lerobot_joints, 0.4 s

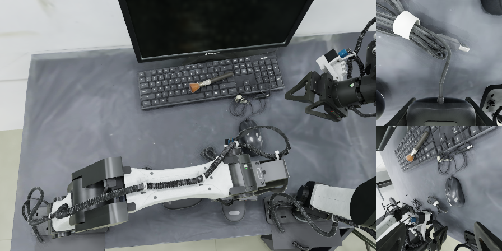R joints -20 81 69 -83 -40 -7, 237 -281 179, 15 62 -77, -19 -75 -64, 84. L joints -82 123 98 -60 1 -81, 55 -119 48, -1 -10 -100, -2 -99 10, 61. Camera -16 -2 821, 31 -1 -95, -5 -100 0
{"right_j1.pos": -20.1, "right_j2.pos": 80.8, "right_j3.pos": 68.8, "right_j4.pos": -82.9, "right_j5.pos": -39.5, "right_j6.pos": -7.3, "right_grip.pos": 89, "left_j1.pos": -82.1, "left_j2.pos": 122.5, "left_j3.pos": 98.1, "left_j4.pos": -60.1, "left_j5.pos": 1.4, "left_j6.pos": -80.9, "left_grip.pos": 65}

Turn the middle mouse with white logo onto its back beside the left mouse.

{"right_j1.pos": -20.1, "right_j2.pos": 80.8, "right_j3.pos": 68.8, "right_j4.pos": -82.9, "right_j5.pos": -39.5, "right_j6.pos": -7.3, "right_grip.pos": 89, "left_j1.pos": -82.4, "left_j2.pos": 124.9, "left_j3.pos": 96.5, "left_j4.pos": -62.4, "left_j5.pos": 0.3, "left_j6.pos": -82.6, "left_grip.pos": 51}
